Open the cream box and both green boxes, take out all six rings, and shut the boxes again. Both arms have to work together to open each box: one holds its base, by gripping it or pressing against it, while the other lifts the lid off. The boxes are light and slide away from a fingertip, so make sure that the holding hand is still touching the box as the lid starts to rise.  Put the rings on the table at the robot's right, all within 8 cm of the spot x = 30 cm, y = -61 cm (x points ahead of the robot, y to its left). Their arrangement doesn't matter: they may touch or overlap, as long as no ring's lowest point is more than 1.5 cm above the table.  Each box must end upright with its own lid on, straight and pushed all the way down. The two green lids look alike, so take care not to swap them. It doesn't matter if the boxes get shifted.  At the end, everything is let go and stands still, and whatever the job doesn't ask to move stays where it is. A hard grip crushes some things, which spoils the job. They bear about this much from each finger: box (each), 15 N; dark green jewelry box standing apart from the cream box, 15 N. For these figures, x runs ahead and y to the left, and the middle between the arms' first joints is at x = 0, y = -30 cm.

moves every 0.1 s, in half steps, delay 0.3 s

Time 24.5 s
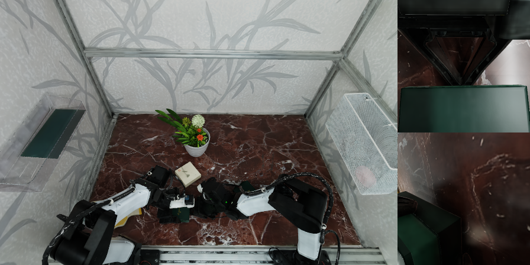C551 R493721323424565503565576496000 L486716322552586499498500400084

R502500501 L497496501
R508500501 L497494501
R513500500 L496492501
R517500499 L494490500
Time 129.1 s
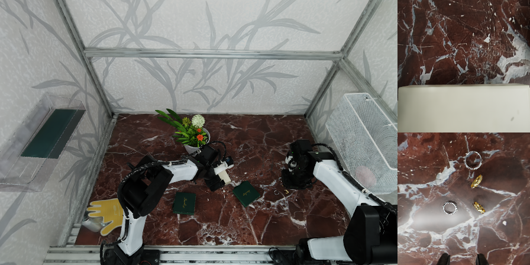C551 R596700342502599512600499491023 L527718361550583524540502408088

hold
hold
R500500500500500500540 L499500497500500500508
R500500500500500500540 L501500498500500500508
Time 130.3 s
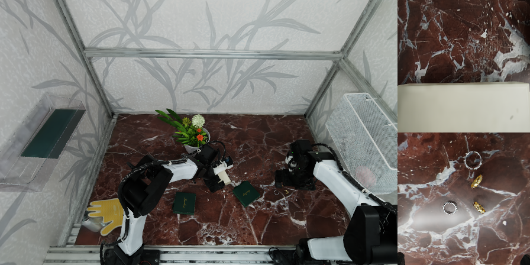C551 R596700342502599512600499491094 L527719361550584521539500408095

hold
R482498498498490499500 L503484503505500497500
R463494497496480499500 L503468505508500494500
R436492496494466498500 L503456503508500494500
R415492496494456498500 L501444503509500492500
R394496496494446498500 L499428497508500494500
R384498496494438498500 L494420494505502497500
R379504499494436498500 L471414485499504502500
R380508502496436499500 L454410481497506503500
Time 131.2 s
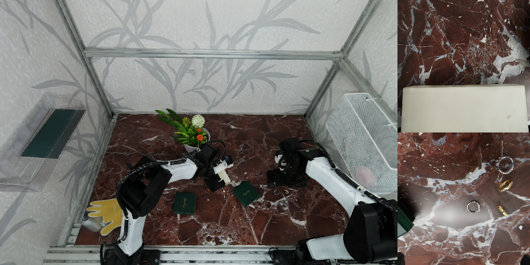C551 R583698343500599511599498512094 L528715361552582523539501408095

R397516501497446501500 L419412478494506505500
R410520499497452501500 L395416475494508505500
R434526504501466503500 L390438476497508503500
R446530510505476504500 L393460472497510503500
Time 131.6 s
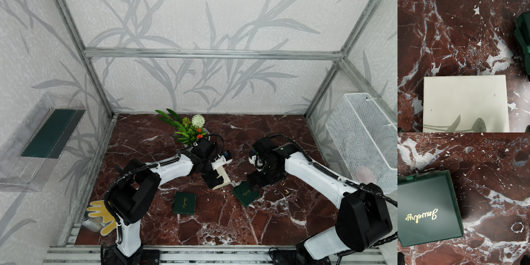C551 R564699343498600508590498544094 L522703360552583522539501408095

R471534505503486503500 L416488473497506503500
R487536496499492502500 L432502476495502503500
R497532489 L463504478
R498526487 L483498480
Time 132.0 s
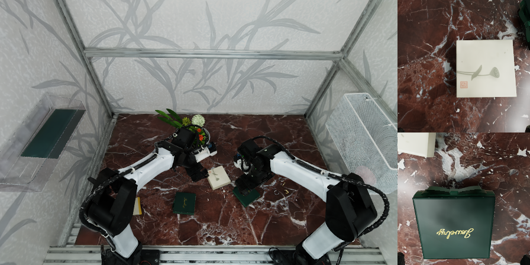C551 R556703344497600507583498556094 L505694362551583524540501408095

R497518491 L495494482
R497514491 L497492482
R497514489 L497492482
R497514489 L497494484
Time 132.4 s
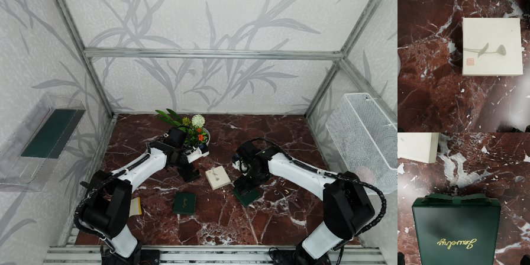C551 R555705344497600507582498557094 L501695361550584523541500409095

R497512491 L499498491
R498508493 L500502494
R499504497
hold
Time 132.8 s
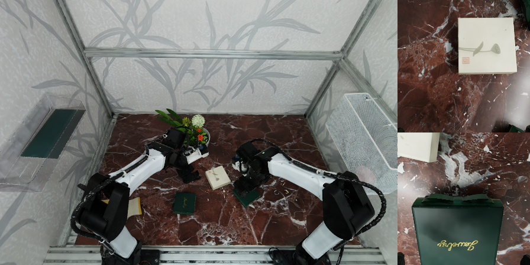C551 R555707343497600506582499557094 L500694359551583522539500408095

hold
hold
hold
R499510496497502497500
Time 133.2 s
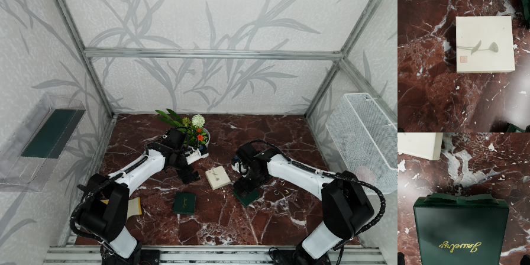C551 R555707343497600506581499558094 L500694359551583522539500408095

R498520493494502494500
R501528490490502493500
R504530493490502493500
R506526494492504493500
R506526494492504493500
R506522494492504493500
R506520494494502494500
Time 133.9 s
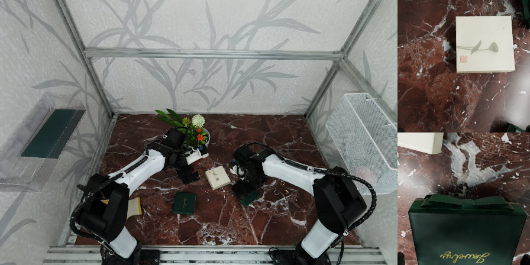C551 R555713341501600500581500559094 L500694359551583522539500408095

R502514501499504497500
R498510506506504502500
R498510506506504502500
R501510504
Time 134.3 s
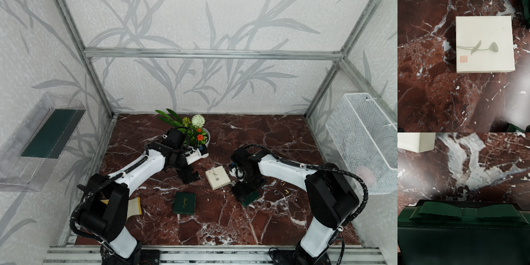C551 R555716341503600497581500559094 L500694359551583522539500408095

R500504506
R501502504
hold
R504502499
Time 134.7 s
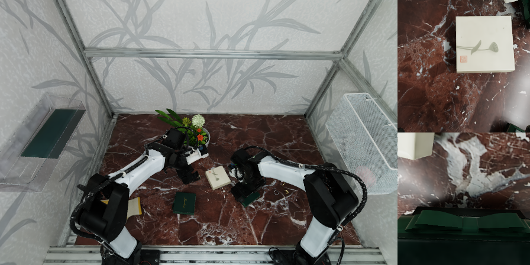C551 R555718341501600499581500559094 L500694359551583522539500408095

R505502497
R504500499
hold
hold
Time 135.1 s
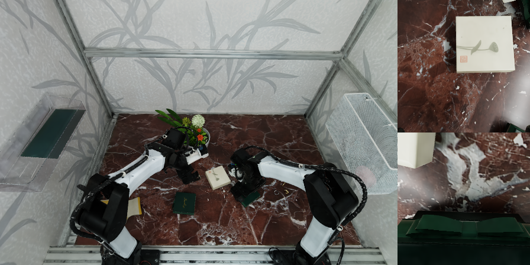C551 R555718341501600499581500558094 L500694359551583522539500408095

hold
R502500501500500500495
R500502500500500500495
R500502500500500500495
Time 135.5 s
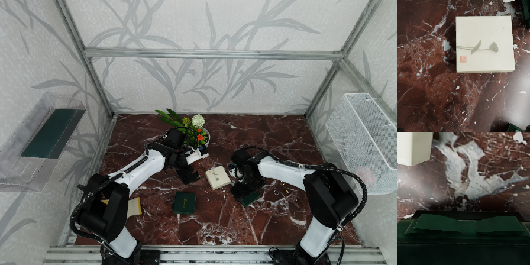C551 R555718341501600499582500558094 L500694359551583522539500408095

R500502500500500500495
R500502500500500500495
R503504499500500500495
hold
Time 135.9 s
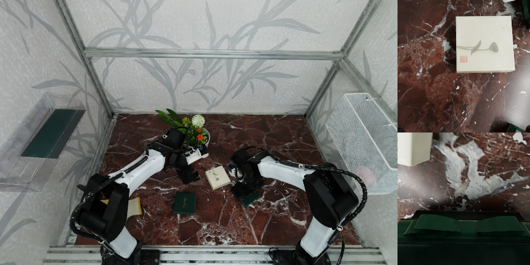C551 R555718341501600499582500558087 L500694359551583522539500408095

hold
hold
hold
hold
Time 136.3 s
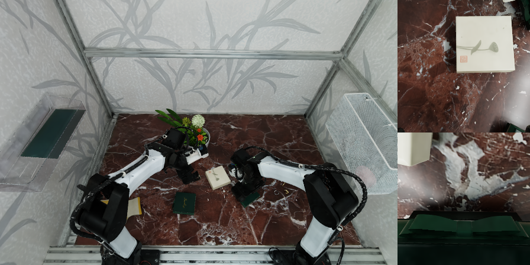C551 R555718341501600499582500557084 L500694359551583522539500408095

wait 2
R503502497
R503502497
R503502497
R503502497
R503502497
R503502497
R496502492498518499500
R490502486498536499500
R478502476500556500500
R469502467500568500500
R463502463500572500500
R460500462499574502500
R462498467499560504500
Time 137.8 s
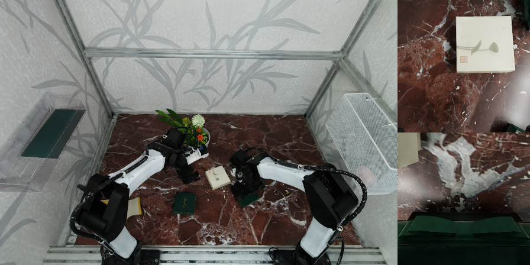C551 R553718339502600500592498540085 L500694359551583522539500408095

R468498469499546504500
R477494480499524504500
R483490486499508504500
R488490492
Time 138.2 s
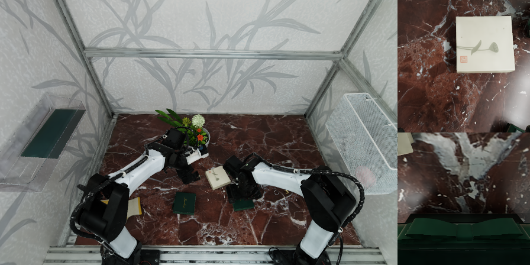C551 R549719335503600500599497512085 L500694359551583522539500408095

R490490493
R490490493
R490490493
R489490494
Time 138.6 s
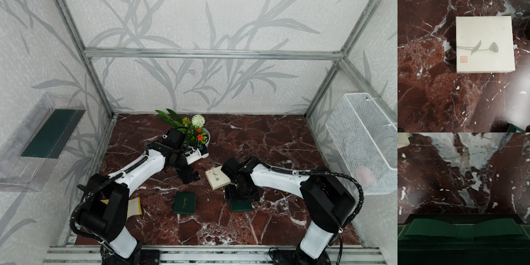C551 R548719334503600500600497508084 L500694359551583522539500408095

R493490496
R496490501
R497492503
R498492506
R499494508
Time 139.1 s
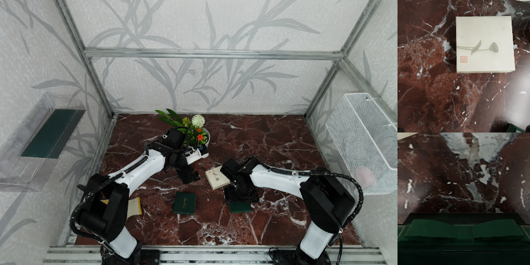C551 R547719332502600498600498509084 L500694359551583522539500408095

R499494508
R498496508
R498496508
R498496506
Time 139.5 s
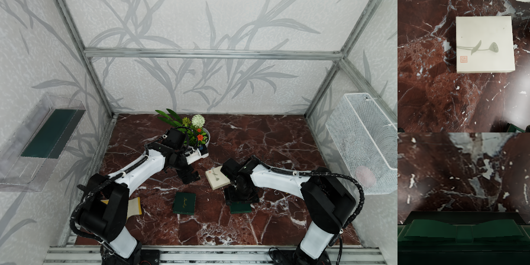C551 R547718332501600498600499509084 L500694359551583522539500408095

R500498506
R501498504
R501500504
hold
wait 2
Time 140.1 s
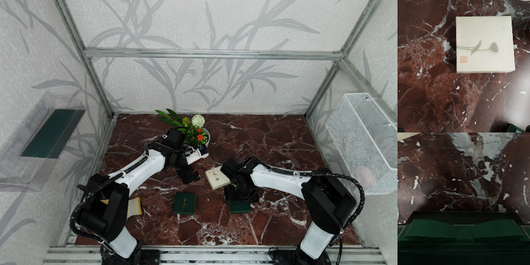C551 R546718333501600499600499509084 L500694359551583522539500408095

R500500500500500500511
R500500500500500500511
R500500500500500500507
hold
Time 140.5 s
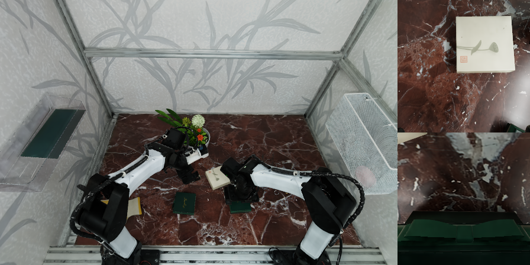C551 R546718333501600499600499509088 L500694359551583522539500408095

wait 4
R497486501505500504500
R496472505508500509500
R497460503510500509500
R500458500508500509500
R506458495505498504500
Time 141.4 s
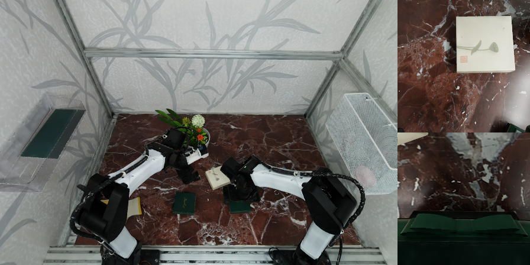C551 R546716333500600501600500509094 L500694359551583522539500408095

R509454492
R507452492513476498500
R505452491525454493500
R504464480535434488500
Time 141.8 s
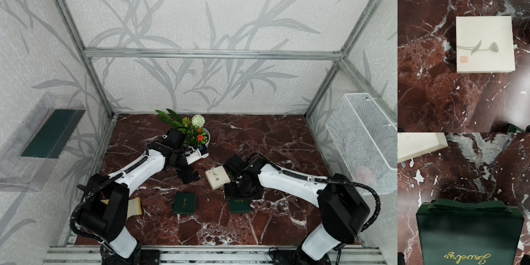C551 R546709334495600506600504509094 L500694359551583522539500408095

R509484471540424481500
R515504465540422473500 L507502492488484505500
R514508471543424472500 L516502484476466509500
R510508476543426470500 L535500469467450512500
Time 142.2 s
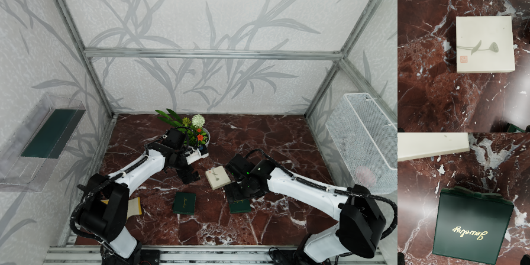C551 R545700331493598520594499534094 L500694359551583522539500408095

R507508479544428468500 L549490463462442515500
R506512481544430466500 L564486457461430517500
R506514481543434463500 L569486455458422520500
R508516482544438461500 L571494447457414524500
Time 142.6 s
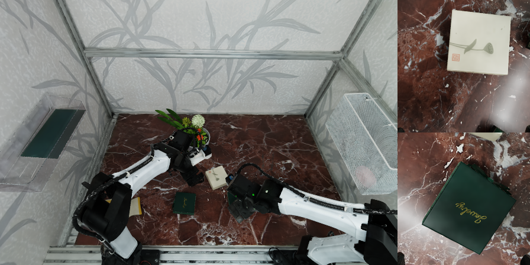C551 R547700323495593536572478566094 L506695354543588518553492416095

R507516483544440460500 L572496445458410526500
R507518483542442459500 L569502442461406530500
R508520482541446458500 L567504442464404533500
R507518483536454461500 L561518446469402532500
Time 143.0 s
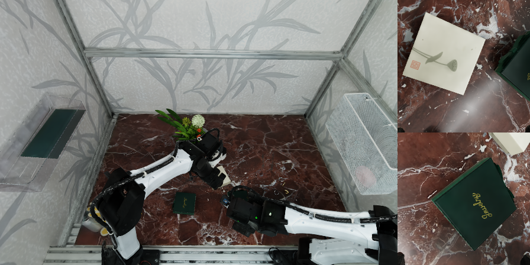C551 R547703317495585552539453580094 L522694346530595512577483439095

R507520483532460464500 L558530449473402531500
R509520490524472470500 L545540458478414529500
R511522491519478474500 L538542466483426526500
R509518497512488483500 L527538481490448518500
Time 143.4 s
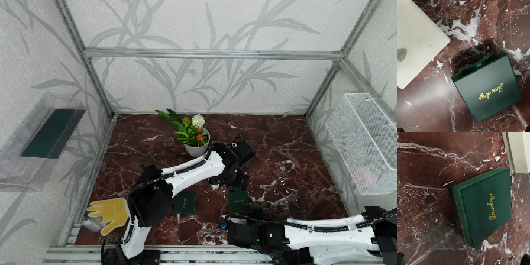C551 R548705312494576564506436577094 L539696338516599506596486477095

R509518499506494489500 L524534491496464511500
R510516503502498492500 L504530495499480510500
R510516503502498492500 L495530496501492511500
R510516503502498492500 L492520499501496509500
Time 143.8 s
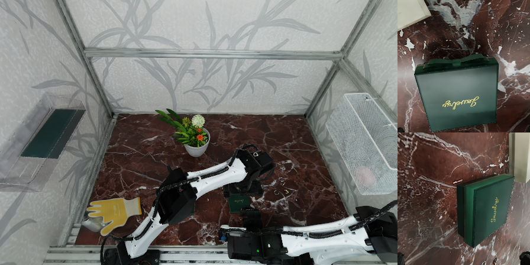C551 R548706311494573568495432573094 L548704334508600501600492505095

R510516501502500492500 L490514499501498509500
R512516502502500492500 L488514498501498509500
R510512503502500494500 L486512498501498509500
R506506502 L487512496501498509500
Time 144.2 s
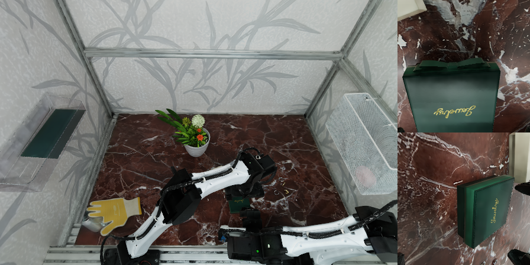C551 R548706311494573568494432573094 L549706334507600501599493508095

L487510496501498509500
L489508496499498508500
L489506496499500508500
L490504497498500506500
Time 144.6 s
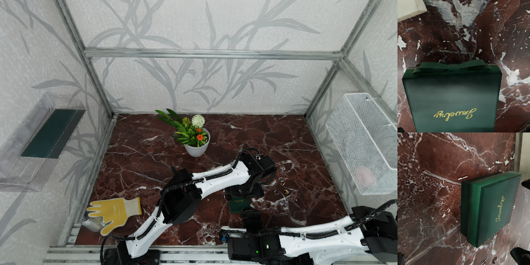C551 R549708311495573568492431572094 L548707334506600502599494509095

L494500498
L500494500
L502494501
L502494501
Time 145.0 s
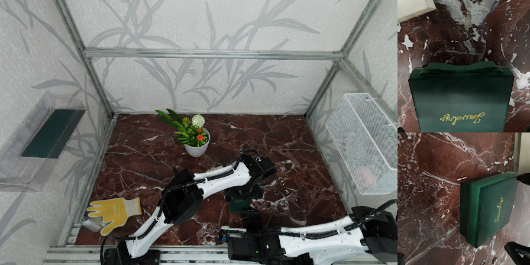C551 R549708311495573569492431572094 L547709333503600502600497509095

L504494501
L503494503
L504494501
L504494501
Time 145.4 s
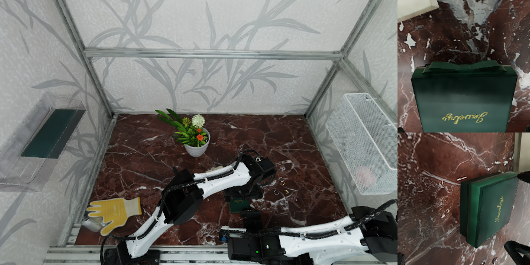C551 R549708311495573569492431572094 L547709333502600501600498509095

L504494501
L504494501
L502496501
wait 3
R500500500500500500460 L502508501499500502500
R500500500500500500460 L504516499499500504500
R500500500500500500460 L503526499498500506500
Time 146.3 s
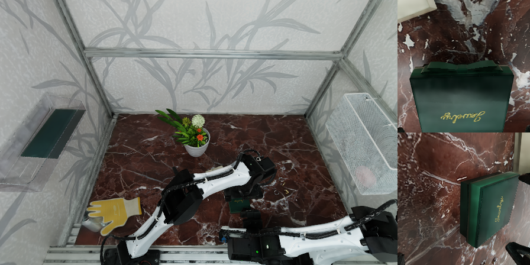C551 R549708311495573569492431572094 L547708333503600502600497509095

R500500500500500500460 L497538497495500509500
R499514510500500500460 L492546493494500511500
R496528520500500500474 L492546493494500511500
R490544530500500500491 L492540493495500509500
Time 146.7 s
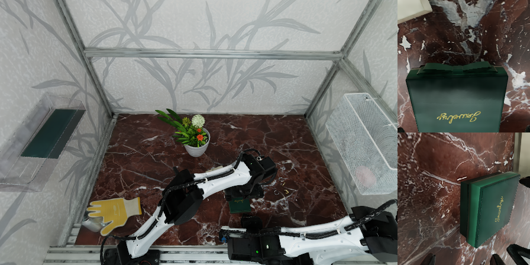C551 R549708311495573569492431572026 L548709334503600502600497509095

R482548536 L494536494495500509500
R473542531499498508500 L495534494496500505500
R469532524499496510500 L498532493499502502500
R469516513498496512500 L500530494
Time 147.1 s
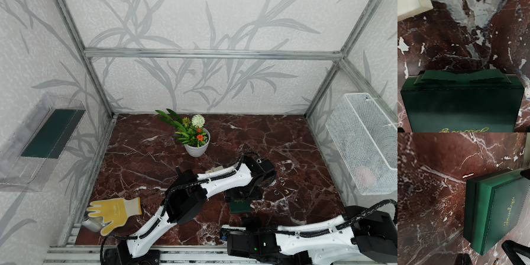C551 R551714315500572569490431572000 L547713333499600500600501509095

R473506506498496512500 L498530493
R479500500499496510500 L501520496
R486502498498498508500 L499516497
R488502498496498507500 L497514497
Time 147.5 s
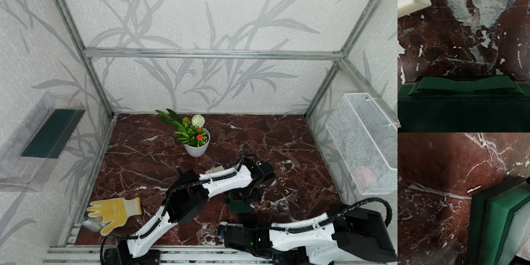C551 R549718318498572570490431571000 L547716333499600500600501509095

R490500499496500505500 L495514496
R492500498 L495512496
R494500498 L495512496
R494498498 L495510496
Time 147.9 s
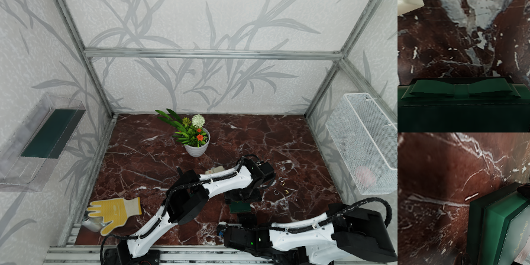C551 R548718318496572569491431571000 L547716333500600500600500509095

R496498501 L497508497
R496498501 L501504498
R497498501
R497498501
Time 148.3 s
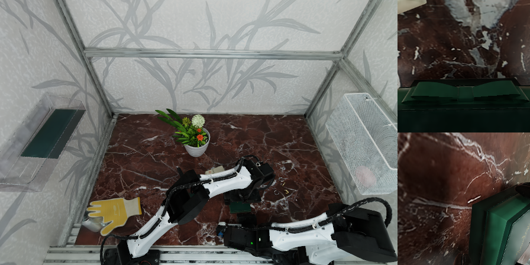C551 R548719318496573569491431572000 L547718333499600499600501508095

R497496501
R497498501
R497498501
R497498501
R493500508501500503508 L499500502499500502495
R487502515 L499500502499500502495
R490504520 L499500502500500500495
R492508518500498500500 L498500499499500502495
R493510517 L498502499499500502495
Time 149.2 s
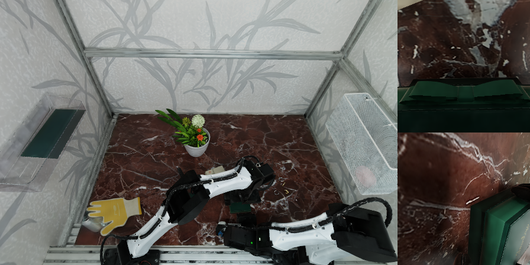C551 R547719319496572569493431572000 L547718333499600500600501508090

R492512512 L498502499499500502495
R499516508
R505516506499498496500
R507514504
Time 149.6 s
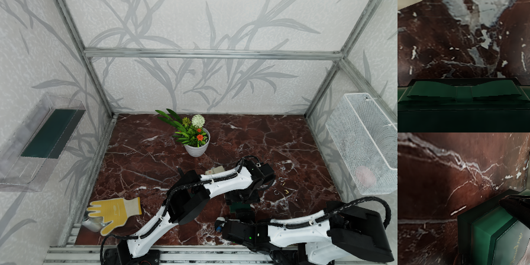C551 R546719322496572569495431572000 L547718333498600499600502508084

R508512501
R508510501 L499502496
R508508501 L499502496
R508508501 L499502496
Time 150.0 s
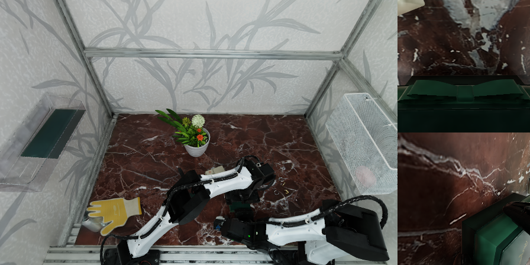C551 R546720323495573569495431573000 L547718333498600500600502508084

R508508501
R508508501 L499502496
R508506501
R508504501
R506502500
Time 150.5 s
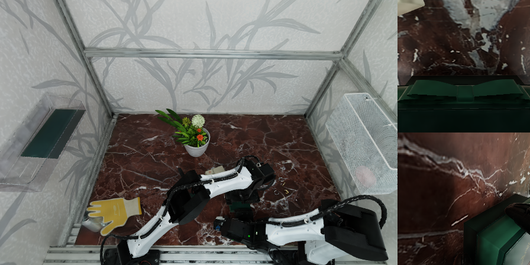C551 R546721323495573568494431573000 L547718333498600500600502508084

R506502500
R506500500
R504500499
R504500499
